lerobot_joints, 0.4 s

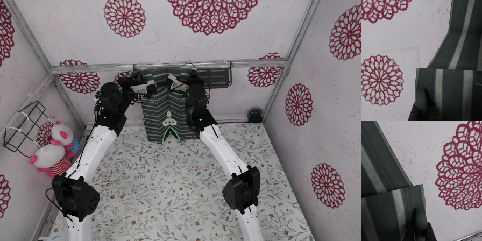R joints 25 130 136 8 29 -82, 606 -107 463, 97 -7 23, -24 -24 94, 11. L joints -15 125 129 7 6 78, 607 114 468, 91 -36 21, 12 -25 -96, 11. Camera -61 -44 887, 69 -1 -72, -3 -100 -2
{"right_j1.pos": 24.8, "right_j2.pos": 130.2, "right_j3.pos": 136.4, "right_j4.pos": 7.6, "right_j5.pos": 28.7, "right_j6.pos": -82.1, "right_grip.pos": 12, "left_j1.pos": -15.4, "left_j2.pos": 124.7, "left_j3.pos": 129.0, "left_j4.pos": 6.7, "left_j5.pos": 5.6, "left_j6.pos": 77.8, "left_grip.pos": 12}

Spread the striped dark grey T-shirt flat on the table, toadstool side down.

{"right_j1.pos": 25.2, "right_j2.pos": 126.4, "right_j3.pos": 130.6, "right_j4.pos": 7.8, "right_j5.pos": 28.8, "right_j6.pos": -81.4, "right_grip.pos": 0, "left_j1.pos": -15.8, "left_j2.pos": 121.1, "left_j3.pos": 123.2, "left_j4.pos": 8.7, "left_j5.pos": 5.4, "left_j6.pos": 77.5, "left_grip.pos": 0}
